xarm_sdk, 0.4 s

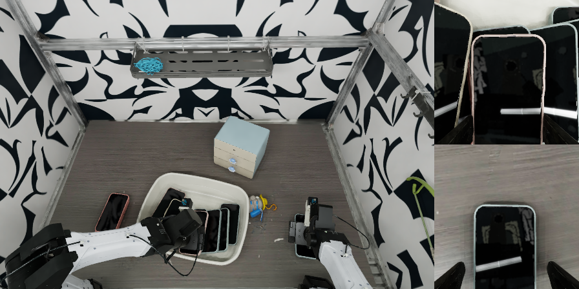R 217 -352 31, 42 -15 -89, -16 -98 8, 89. L 202 37 46, 34 -27 -90, -17 -96 23, 75. Camera -95 -42 910, 62 -1 -78, -1 -100 0
right.set_servo_cartesian([217.2, -352.4, 31.4, 174.6, -26.2, -7.0])
right.set_gripper_position(837)
left.set_servo_cartesian([202.4, 36.6, 45.7, 165.7, -22.1, -4.5])
left.set_gripper_position(702)

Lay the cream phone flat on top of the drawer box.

right.set_servo_cartesian([230.2, -295.5, 103.6, 178.8, -34.0, -10.4])
right.set_gripper_position(850)
left.set_servo_cartesian([224.0, 91.2, 131.0, 165.6, -25.0, -4.3])
left.set_gripper_position(317)
